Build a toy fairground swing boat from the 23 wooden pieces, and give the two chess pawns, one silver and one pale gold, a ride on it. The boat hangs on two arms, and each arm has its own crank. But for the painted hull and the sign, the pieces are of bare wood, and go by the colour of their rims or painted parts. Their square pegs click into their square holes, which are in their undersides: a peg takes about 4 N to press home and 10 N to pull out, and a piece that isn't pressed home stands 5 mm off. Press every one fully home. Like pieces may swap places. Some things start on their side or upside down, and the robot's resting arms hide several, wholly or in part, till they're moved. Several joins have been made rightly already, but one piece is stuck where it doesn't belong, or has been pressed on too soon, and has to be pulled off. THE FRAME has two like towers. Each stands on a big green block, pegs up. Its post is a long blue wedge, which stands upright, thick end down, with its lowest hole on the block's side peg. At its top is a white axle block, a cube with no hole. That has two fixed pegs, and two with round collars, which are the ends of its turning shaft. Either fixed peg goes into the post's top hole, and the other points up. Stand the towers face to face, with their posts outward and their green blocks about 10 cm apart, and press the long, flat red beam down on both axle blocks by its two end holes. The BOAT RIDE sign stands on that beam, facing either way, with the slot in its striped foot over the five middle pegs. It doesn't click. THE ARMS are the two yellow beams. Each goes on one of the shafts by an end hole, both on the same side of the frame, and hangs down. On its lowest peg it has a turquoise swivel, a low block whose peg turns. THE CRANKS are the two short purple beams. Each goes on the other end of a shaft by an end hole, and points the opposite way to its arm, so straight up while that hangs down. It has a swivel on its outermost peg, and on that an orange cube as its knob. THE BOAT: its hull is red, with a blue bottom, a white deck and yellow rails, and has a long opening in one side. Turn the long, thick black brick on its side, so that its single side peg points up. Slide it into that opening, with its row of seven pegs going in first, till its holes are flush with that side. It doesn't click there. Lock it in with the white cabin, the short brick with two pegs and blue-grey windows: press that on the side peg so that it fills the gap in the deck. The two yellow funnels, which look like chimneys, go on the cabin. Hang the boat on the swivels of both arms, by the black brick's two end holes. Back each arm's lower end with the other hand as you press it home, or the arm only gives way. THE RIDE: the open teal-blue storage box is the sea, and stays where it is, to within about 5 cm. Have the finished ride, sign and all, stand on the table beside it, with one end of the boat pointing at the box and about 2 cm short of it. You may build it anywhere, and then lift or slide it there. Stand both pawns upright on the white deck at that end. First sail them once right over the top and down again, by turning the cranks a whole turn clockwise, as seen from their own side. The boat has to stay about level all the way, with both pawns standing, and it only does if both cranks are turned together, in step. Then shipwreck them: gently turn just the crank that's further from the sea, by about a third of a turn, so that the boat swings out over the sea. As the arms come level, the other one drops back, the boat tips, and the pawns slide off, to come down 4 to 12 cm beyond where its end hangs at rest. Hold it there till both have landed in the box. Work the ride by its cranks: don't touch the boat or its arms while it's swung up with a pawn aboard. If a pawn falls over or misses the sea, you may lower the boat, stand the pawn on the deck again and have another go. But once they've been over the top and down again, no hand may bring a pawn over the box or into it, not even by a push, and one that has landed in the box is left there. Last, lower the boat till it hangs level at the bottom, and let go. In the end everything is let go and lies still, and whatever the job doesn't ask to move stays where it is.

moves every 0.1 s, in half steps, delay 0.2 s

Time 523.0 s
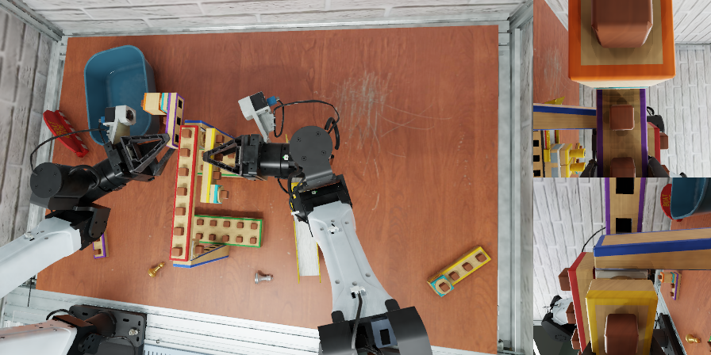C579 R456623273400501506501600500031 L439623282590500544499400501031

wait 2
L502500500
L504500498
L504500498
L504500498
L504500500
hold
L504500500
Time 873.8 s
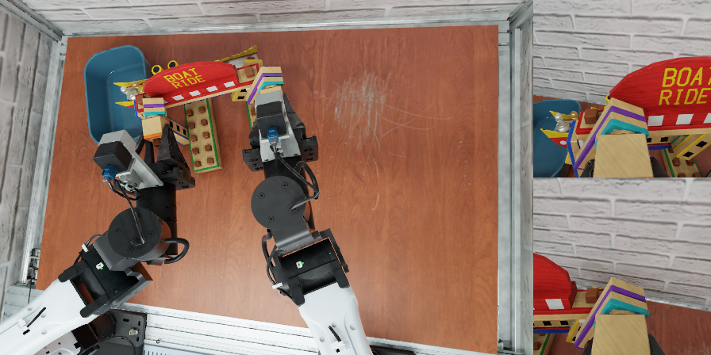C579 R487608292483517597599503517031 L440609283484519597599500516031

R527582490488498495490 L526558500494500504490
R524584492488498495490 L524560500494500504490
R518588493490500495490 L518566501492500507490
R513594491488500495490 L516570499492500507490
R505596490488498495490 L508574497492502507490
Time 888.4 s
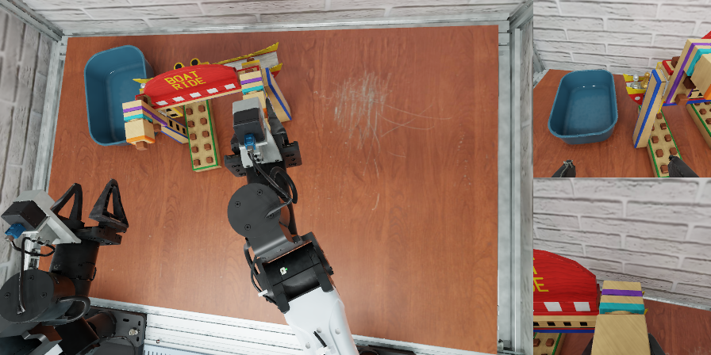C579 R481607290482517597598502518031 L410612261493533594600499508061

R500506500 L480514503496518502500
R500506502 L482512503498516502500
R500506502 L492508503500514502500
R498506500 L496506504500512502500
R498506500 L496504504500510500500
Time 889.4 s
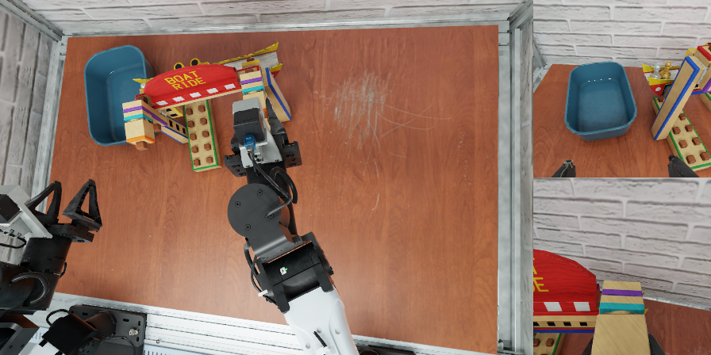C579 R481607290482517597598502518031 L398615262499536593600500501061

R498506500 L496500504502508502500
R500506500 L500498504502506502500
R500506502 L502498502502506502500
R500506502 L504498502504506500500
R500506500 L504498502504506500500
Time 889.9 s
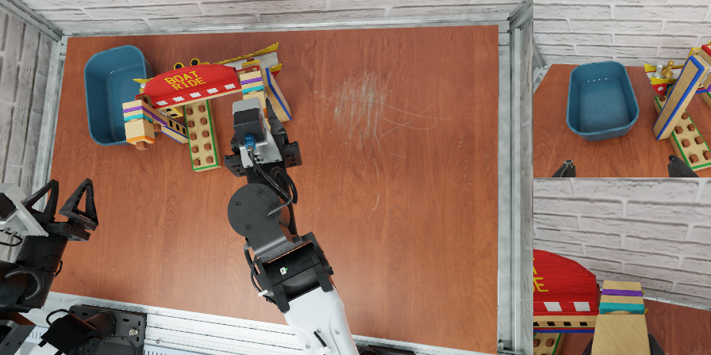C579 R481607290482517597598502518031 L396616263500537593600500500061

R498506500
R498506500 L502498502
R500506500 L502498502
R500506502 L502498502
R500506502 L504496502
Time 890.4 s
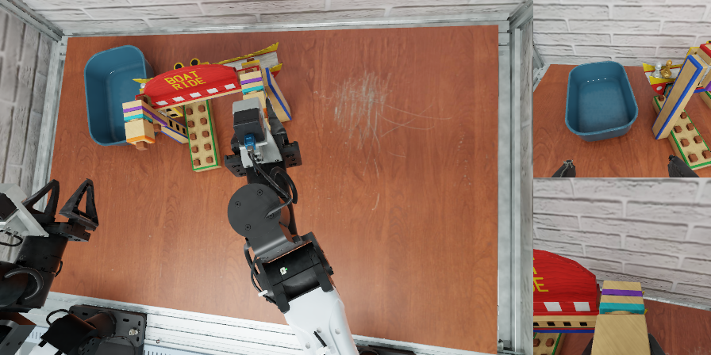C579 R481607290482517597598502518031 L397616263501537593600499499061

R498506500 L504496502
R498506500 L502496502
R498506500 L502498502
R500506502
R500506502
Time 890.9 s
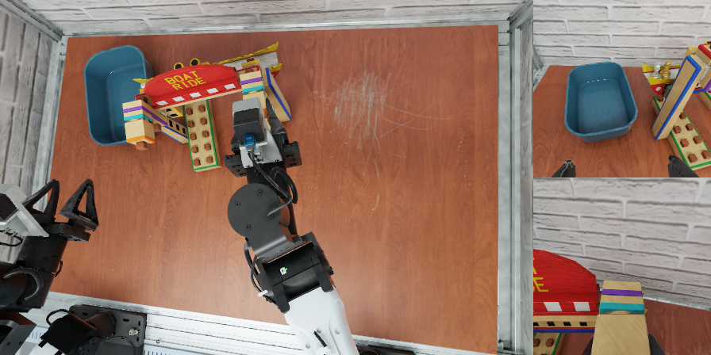C579 R481607290482517597598502518031 L397616263502536593600499499061

R500506500
R498506500
R498506500
R498504500
R500504502
R500504502
R500504502
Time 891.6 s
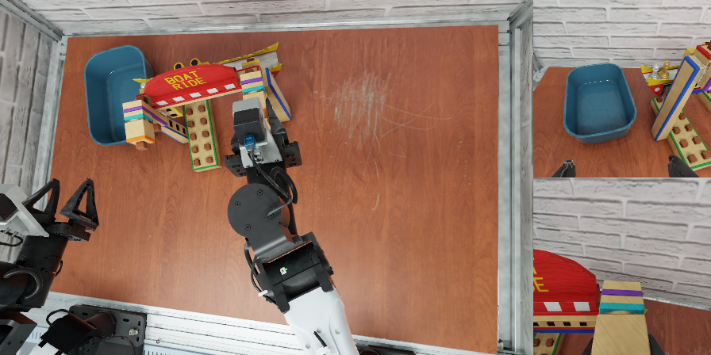C579 R481607290482517597598502518031 L397616263502535594600500498061

R498506500
R498504500
R498506500
R500506500
R500506502
R500504502
R502514500494500496490
R502522500492500497490
R506534500488500495490
R510546499484498493490
R514552499483498491490
R520560499481498491490
R522560499481498491490
R524562498481498491490
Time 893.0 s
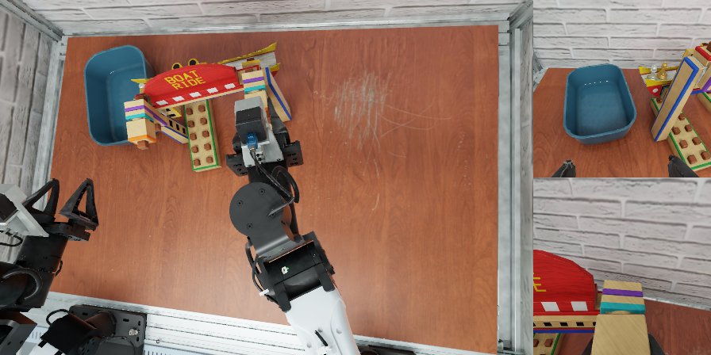C579 R481607291482517597598502518031 L397616263503535594600500497061

R526564498481496491490
R528566498481496491490
R528570498481496491490
R526570498482496493490
R522570497482494493490
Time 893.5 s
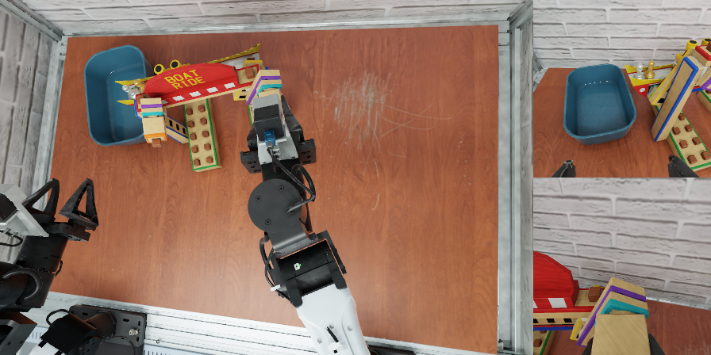C579 R487609292484517597599502516031 L397616263503535594600500497061

R520570497482494493490
R518572497482494493490
R518574497482496493490
R518576497484496493490
R518580499482496493490
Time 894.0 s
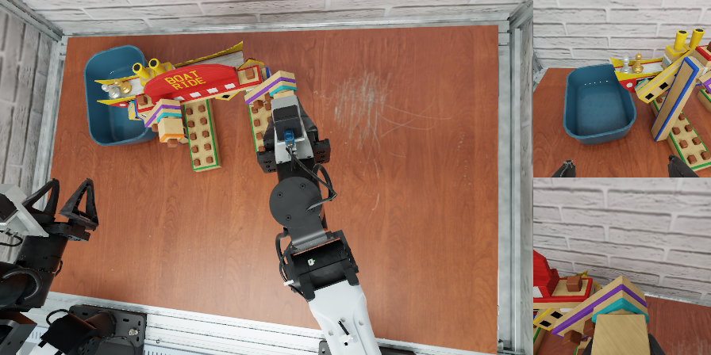C579 R491613292483518597599502517031 L397616263503535594600500497061

R518582501482498493490
R518584501482498493490
R516584499482500493490
R514584499480500493490
R512584497480500493490
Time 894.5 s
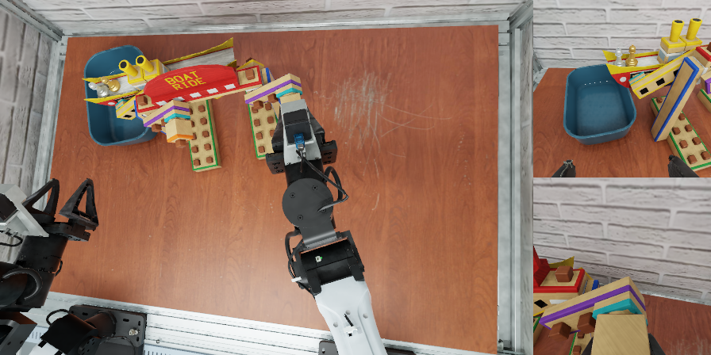C579 R493616292482517597598503518031 L397616263503535594600500497061

R512584497479498491490
R510584497479498491490
R510586497477498491490
R508584495478498493490
R508582495478498493490
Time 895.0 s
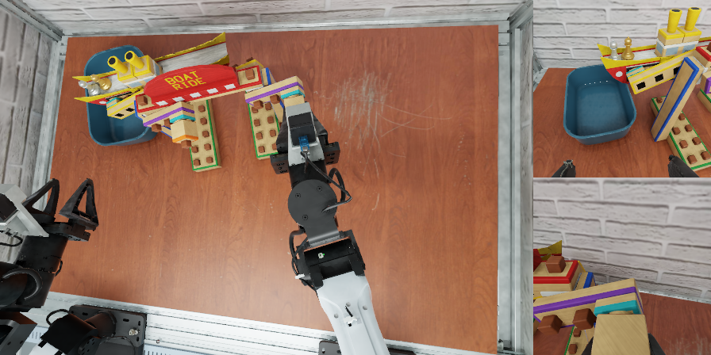C579 R495619293482516597598502518031 L397616263503535594600500497061

R506582496480498493490
R504580496480498493490
R504578496480498493490
R504564496484498495490
R506544498490502497490
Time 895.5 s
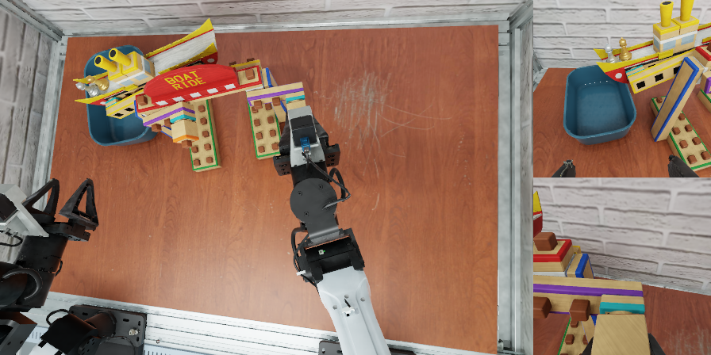C579 R495626292482520596598502518031 L397616263503535594600500497061

R508526501
R508526501
R508530501496504496490
R508532499496504496490
R508534499494504496490
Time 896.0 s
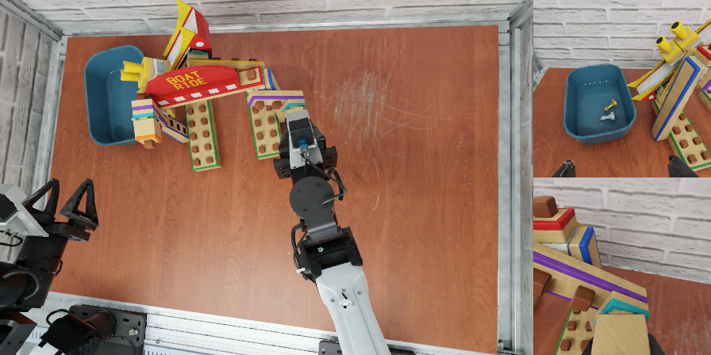C579 R494630292480523595598502520031 L397616263503535594600500497061

R506530500496504496490
R506526502498504498490
R504522502
R504516504500506498490
R502512504502506498490
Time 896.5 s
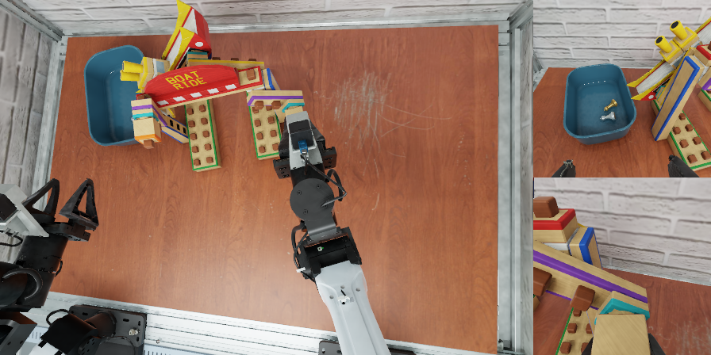C579 R494631292480521596598502520031 L397616263503535594600500497061

R504508504504506500490
R504500506504504500490
R504494506506504502490
R504494506
R504494506
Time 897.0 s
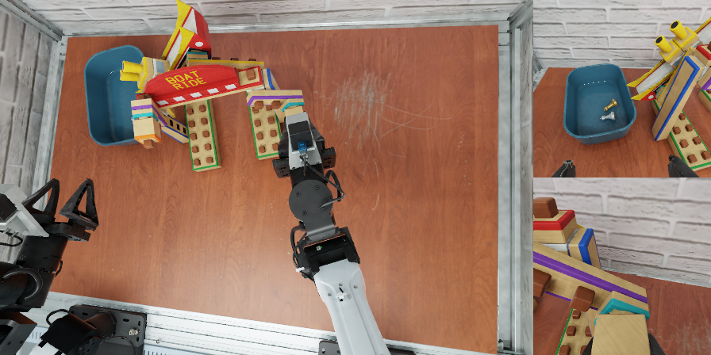C579 R493631292481520596598502519031 L397616263503535594600500497061

R504496506
R502496504
R502496504
R502496504
R504496506
R504496506
R504496504
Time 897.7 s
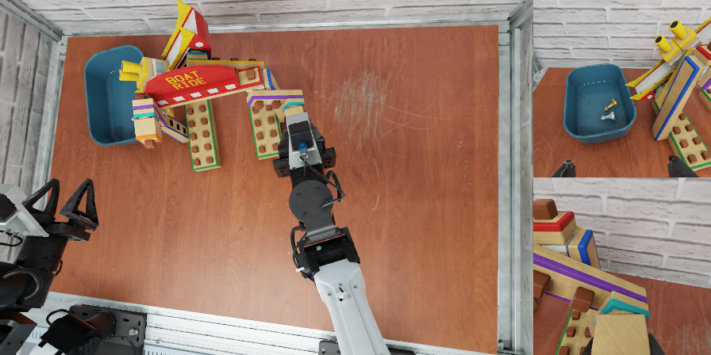C579 R494631292481519596598502519031 L397616263503535594600500497061

R502496504
R502496504
R502496504
R504496504
R504496504
R504498504
R502496504
R502498504
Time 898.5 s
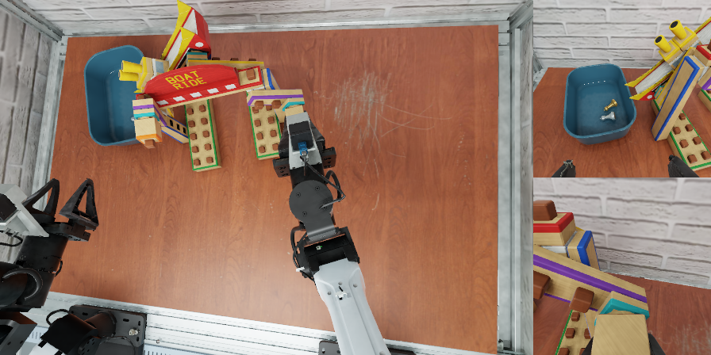C579 R494631293481518596598502519031 L397616263503535594600500497061

R502498504
R502498504
R502498502
hold
R502498502
R502498502
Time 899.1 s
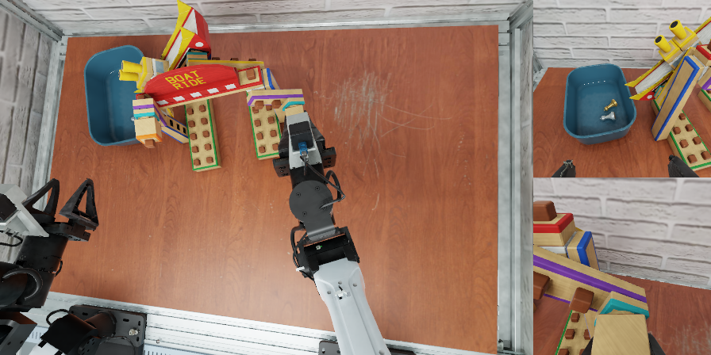C579 R494631293481518597598502519031 L397616263503535594600500497061

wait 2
L522496497500498502500
L546494491
L570488492500496506500
L576476495503490508500
L570460501507484508500
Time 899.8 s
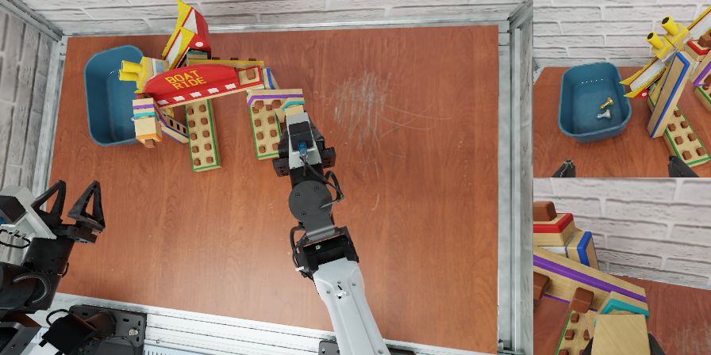C579 R494631293482518597598502518031 L402617262504536593600501495061

L567454508510480507500
L565456510511478509500
L565460512511478509500
L565460514511478511500
L565460516513478513500
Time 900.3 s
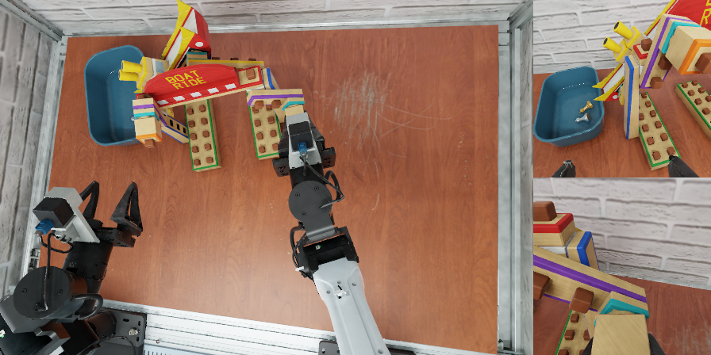C579 R494631293482518597598502518031 L421614262501536593599509496061

L565460518513480513500
L541470511511482511500
L533472512513484511500
L527474514513484513500
L537474518513486513500
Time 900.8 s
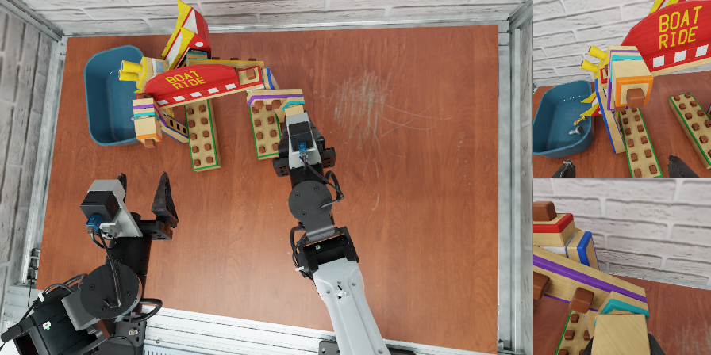C579 R494631293482517597598502518031 L435610265492531595598517503061

L535476514513488511500
L525474514513488511500
L517474517515488511500
L513476517513490509500
L507478516513490509500
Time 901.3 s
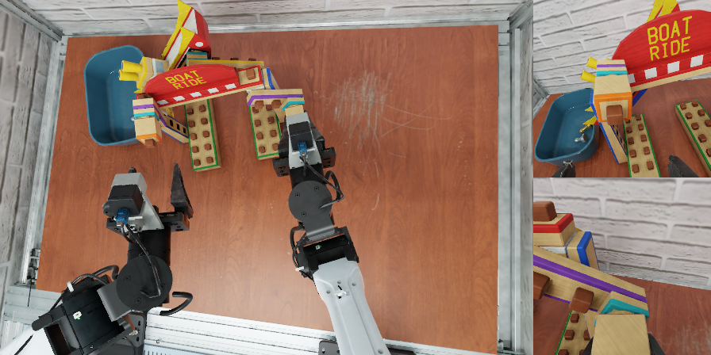C579 R494631293482517597598502518031 L440609268484526595596525509061

L499478516510492507500
L499478512510492503500
L497484510508494503500
L493490510506494504500
L491494511504494504500
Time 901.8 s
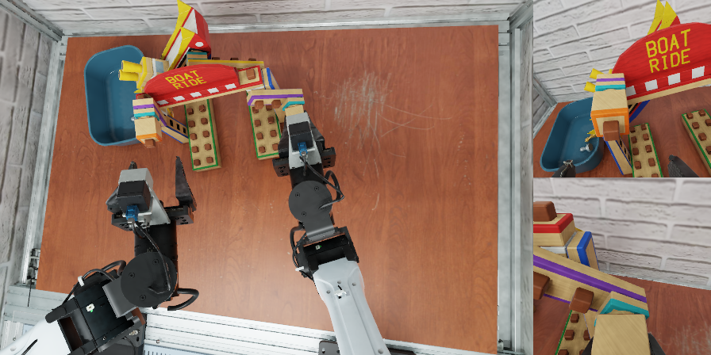C579 R494631293482517597598502518031 L441607270482521596595528512061

L491500509504494504500
L492502507502494506500
L494504504502496506500
L494504502502496504500
L494504502500496504500
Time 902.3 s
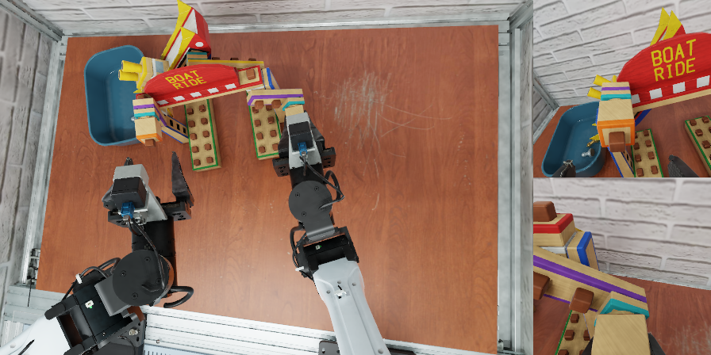C579 R494631293482517597598502518031 L441606271481518596595528514061

L496504502500496504500
L496502502
L496502502
L496502502
L496502502
L496502502
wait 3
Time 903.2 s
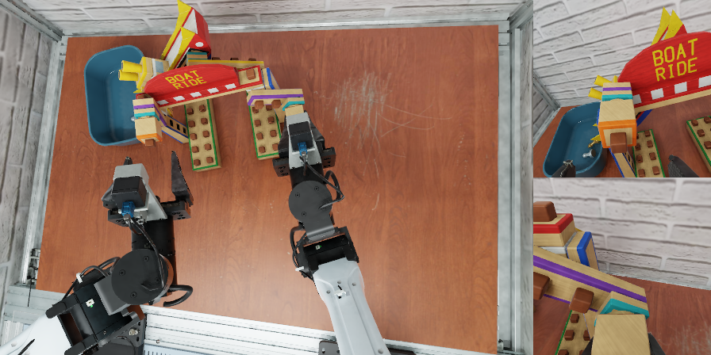C579 R494631293482517597598502518031 L440606271480518596595529514061

hold
hold
hold
hold
hold
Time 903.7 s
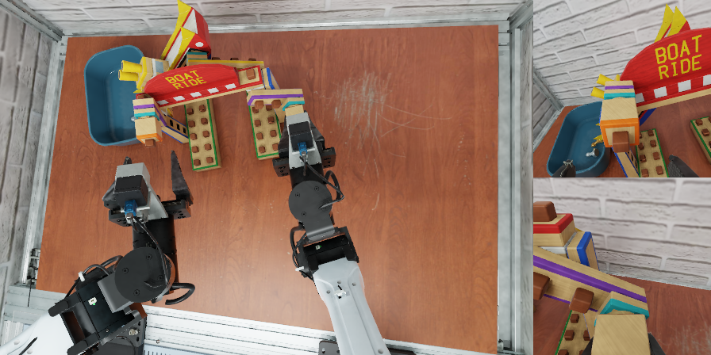C579 R494631293482517597598502518031 L440606272479517596594530515061

L500498504502498496500
L499500510502498494500
L497502520501498490500
L494502528501498486500
L498500534501500484500
L502498536501504486500
L510494529501506488500
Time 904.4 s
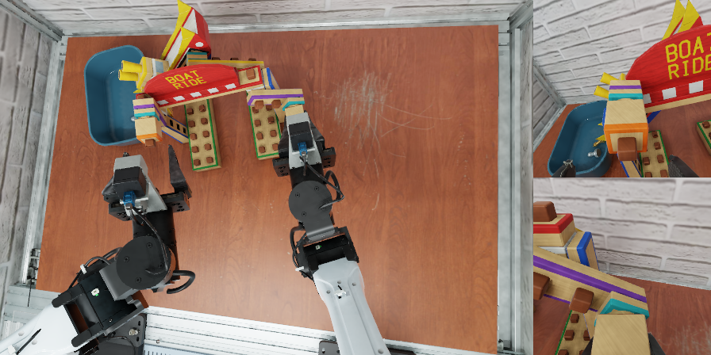C579 R494631293482517597598502518031 L437608275476518595594529519061

L512494523501506490500
L513492521501506492500
L511492519501506492500
L509492519502506494500
L509492517502506494500
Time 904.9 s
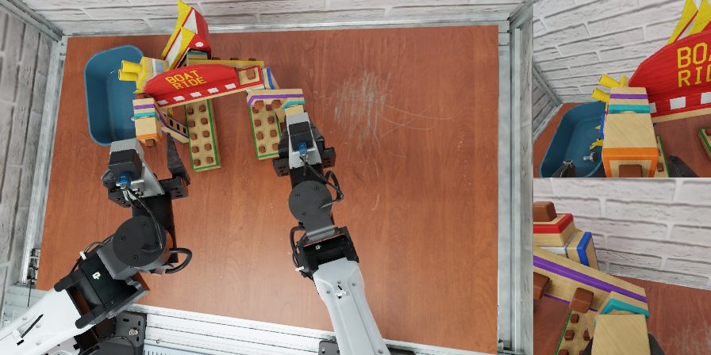C579 R494631293482517597598502518031 L436609279475519595595526519061

L511490515502506496500
L513490513502506496500
L513490511502506496500
L513490509502506496500
L512490507502506496500
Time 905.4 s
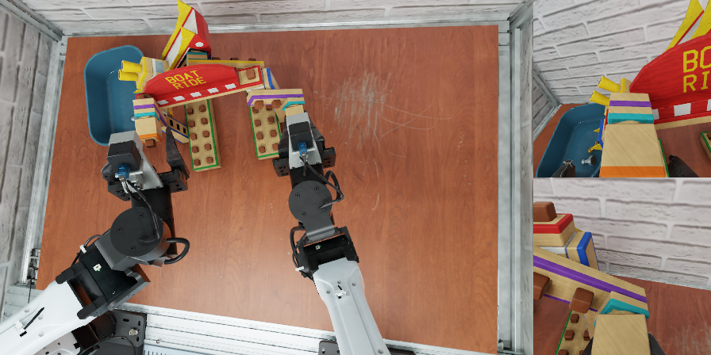C579 R494631293482517597598502518031 L436610282475519595595525520061

L512490507502506496500
L510490505502506496500
L510490505502506496500
L510492505500506496500
L510492503500504496500
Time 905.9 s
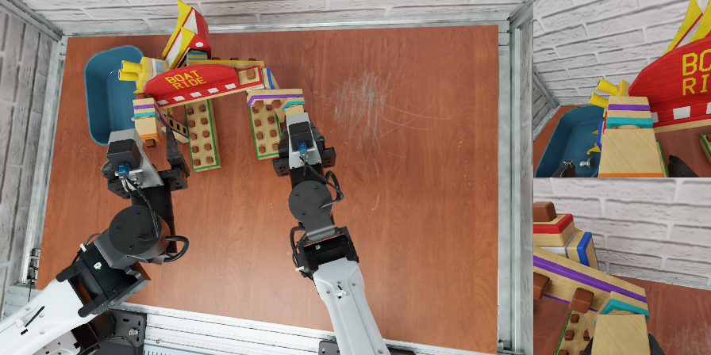C579 R494631293482517597598502518031 L436609282476518595595525519061

L510492503500504496500
L510492503
L510496501
L510496501
L510496501
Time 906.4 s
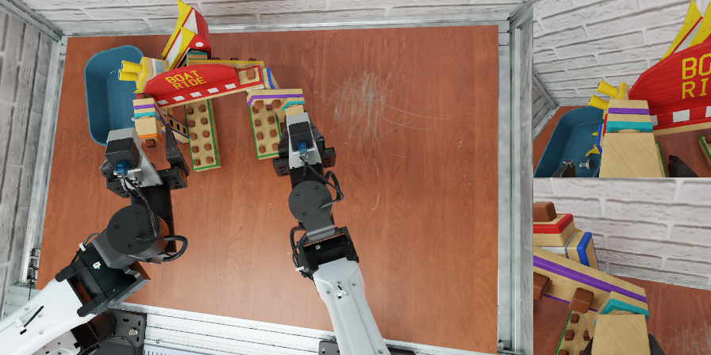C579 R494631293482517597598502518031 L436609283476518595595524519061

L510496501
L510496501
L510496501
L508498501
L506500502
L506502500
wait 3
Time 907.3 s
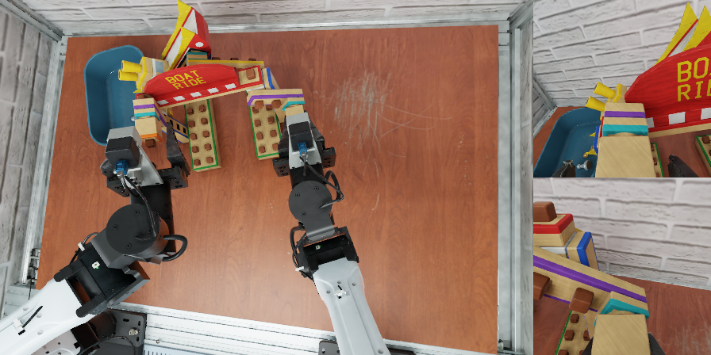C579 R494631293482517597598502518031 L437608283477519596595524518061

hold
L502500500500502500460
L502500500500502500460
L502500500500502500460
L500500498500500500470
L500500500500500500470
L500500500500500500470
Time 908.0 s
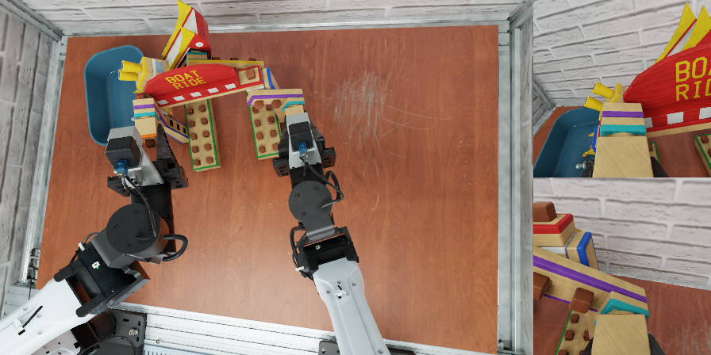C579 R494631293482517597598502518031 L437608283478519596596524517031

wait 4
R500502500498500498490 L504504500
R502506498 L508510501498500502490
R502508498494500498490 L516516503
R504510498494500498490 L520522503
R506508496492500497490 L522526503496500504490
R506508496490500497490 L526532504
R506508496490498497490 L528536504
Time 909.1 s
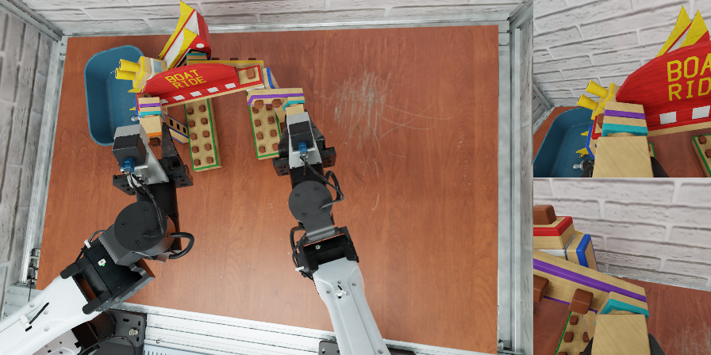C579 R494630293482517597598502518031 L439609284478519596595524518031

R506508494490498497490 L528540504
R506508494488498497490 L524540502
R504508494488498497490 L522542503
R504508494488496497490 L520546503
R504508494488496497490 L518548503
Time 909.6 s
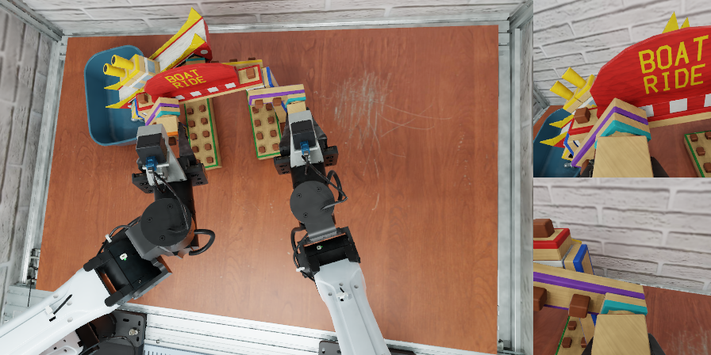C579 R495628293483515597599502517031 L444613285477519596595524518031

R504508494488496497490 L514550501
R502508494488496495490 L512550501
R502508494488496495490 L510552501
R502506494488496497490 L508556499
R502506494488496497490 L504558498
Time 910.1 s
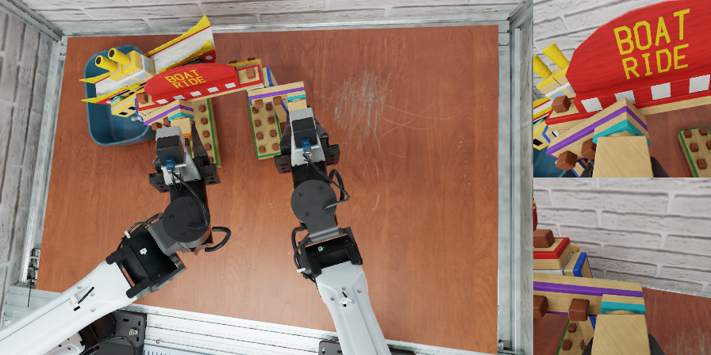C579 R495626293483515597599502517031 L447618285477519596595524518031

R502504494488496497490 L502558496494504504490
R500506494490498497490 L500556496494504504490
R500506494490498497490 L500556496494504506490
R500504494490498497490 L500548494492504507490
R500500494490498497490 L500540494492504507490
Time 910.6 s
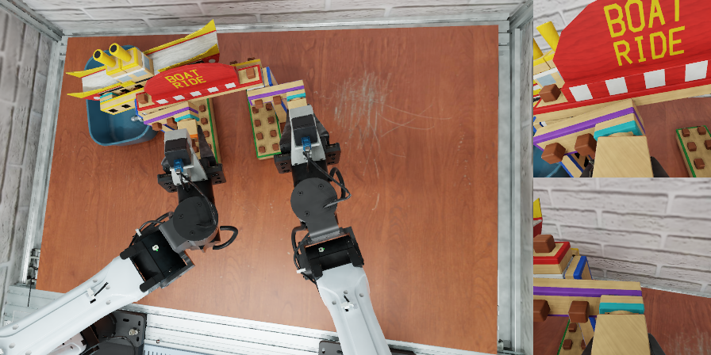C579 R495624293483517597599502517031 L448622286477517596596522519031

R500494494492498497490 L498528494492504507490
R497486492492498497490 L498520494493504508490
R495480492494498498490 L498510494493504508490
R492472493494498498490 L496502494493504508490
R490470493 L494488494492504507490
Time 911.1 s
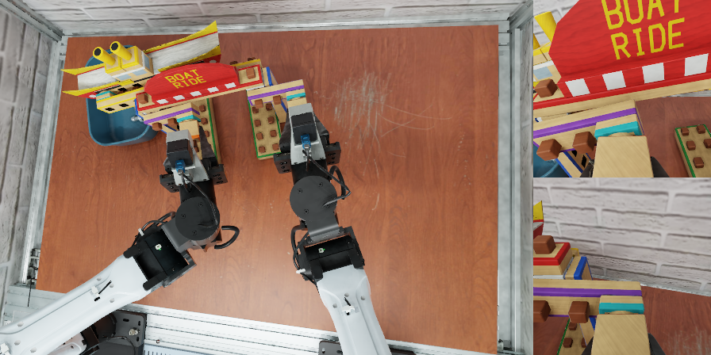C579 R495623293483519597599502517031 L448623286477517596596522519031

R490472493494498498490 L492476495494504506490
R485470491 L486468493494504504490
R481466491 L482464493496504504490
R477466489 L477464491496502504490
R473468490 L473466492496502504490
